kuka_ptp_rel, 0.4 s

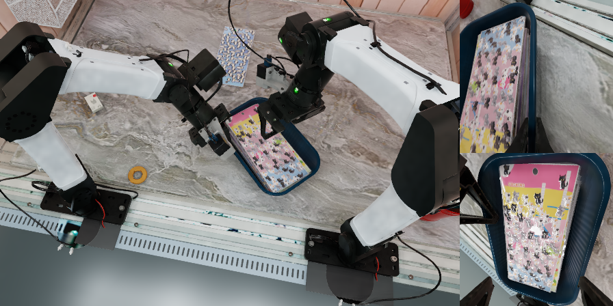R joints 33 94 77 -74 -16 -12, 214 -107 126, -17 22 -96, 68 -68 -28, 90. L joints -42 96 53 -26 41 94, 176 -5 61, -25 -66 -71, -65 66 -38, 8. Camera -145 -60 725, 42 8 -91, 18 -98 0

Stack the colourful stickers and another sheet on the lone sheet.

R: PTP_REL {A1 2.63, A2 -0.37, A3 -1.22, A4 0.63, A5 2.26, A6 1.94}
R: GRIP(91.2)
L: PTP_REL {A1 0.08, A2 0.16, A3 0.16, A4 -0.21, A5 0.20, A6 0.01}
L: GRIP(0.0)
